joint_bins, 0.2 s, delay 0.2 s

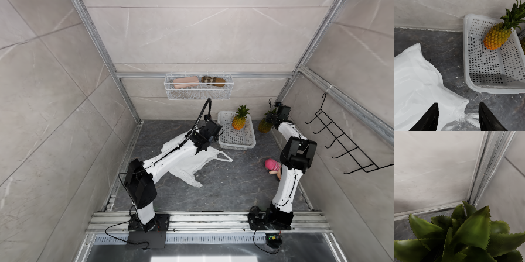R joints -17 136 114 -8 0 -5, 641 -503 156, 82 -26 -51, -26 -96 7, 29. L joints -46 105 95 -34 -21 -35, 395 -19 244, 72 -24 -65, -13 -97 21, 47. Camera -50 64 802, 65 0 -76, 0 -100 0

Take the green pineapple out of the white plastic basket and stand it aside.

128 128 127 128 128 128 185 128 128 128 128 128 128 126
